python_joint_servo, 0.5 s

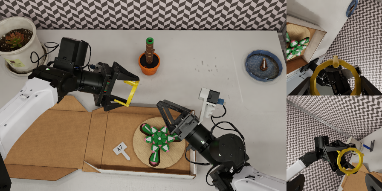R joints 36 78 19 71 -12 65, 287 -55 241, 66 73 19, 45 -18 -87, 93. L joints -19 100 78 -30 56 -72, 350 37 203, 4 -90 -44, 53 -36 77, 76. Camera -1 -5 851, 46 1 -89, 1 -100 0
right.servo_j([0.629, 1.366, 0.332, 1.241, -0.205, 1.134])
right.gripper.move(0.093)
left.servo_j([-0.329, 1.746, 1.359, -0.532, 0.983, -1.264])
left.gripper.move(0.076)

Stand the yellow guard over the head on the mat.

right.servo_j([0.629, 1.366, 0.334, 1.253, -0.203, 1.134])
left.servo_j([-0.361, 1.649, 1.241, -0.169, 1.049, -1.533])
left.gripper.move(0.060)
